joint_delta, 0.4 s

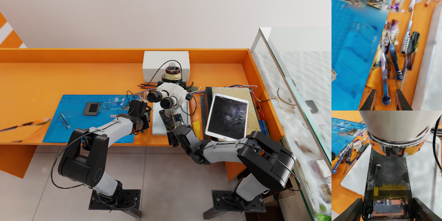R joints 51 92 33 23 22 17, 301 2 68, 77 33 -54, 38 -92 -3, 71. L joints -18 89 46 -19 -10 -33, 341 181 48, 49 2 -87, 27 -95 13, 28. Camera -121 39 841, 57 1 -82, 1 -100 -1

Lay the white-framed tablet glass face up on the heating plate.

R484538481523490488489 L512515520500491494499
